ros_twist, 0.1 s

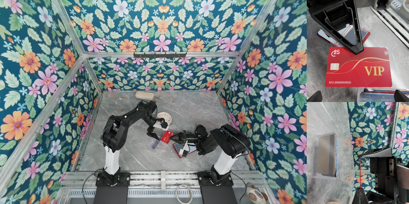R 212 -56 122, 4 100 -8, 6 7 100, 0. L 249 10 125, -40 -62 -67, -84 54 1, 94. Camera -110 62 911, 62 0 -78, 0 -100 0

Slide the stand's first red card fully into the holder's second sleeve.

right_twist: {linear: {x: 0.000, y: 0.000, z: 0.000}, angular: {x: 0.00, y: 0.00, z: 0.00}}
right_gripper: {position: 0.000}
left_twist: {linear: {x: -0.018, y: -0.035, z: 0.000}, angular: {x: 0.01, y: 0.03, z: -0.02}}
left_gripper: {position: 0.095}
